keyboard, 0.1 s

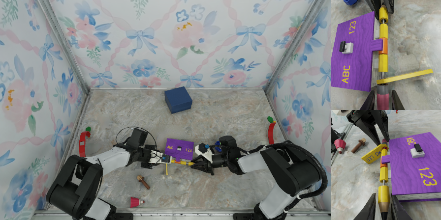R 126 844 349, -92 40 4, 14 24 96, 22. L -20 836 370, 66 73 16, -17 35 -92, 25. Camera 881, 0 78 62, 100 0 0

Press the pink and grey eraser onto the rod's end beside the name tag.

R> x1 L> x1
